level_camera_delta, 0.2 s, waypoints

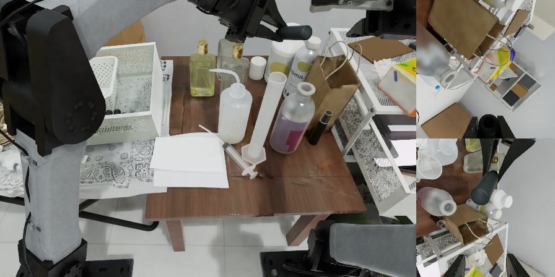R 225 190 384, -14 72 68, 0 -68 73, 42. L 143 263 467, 88 47 5, 36 -73 58, 21. Camera 554, 2 78 62, 100 -2 0

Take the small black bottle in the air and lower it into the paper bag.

R495495495501500502501 L523501501488503492489
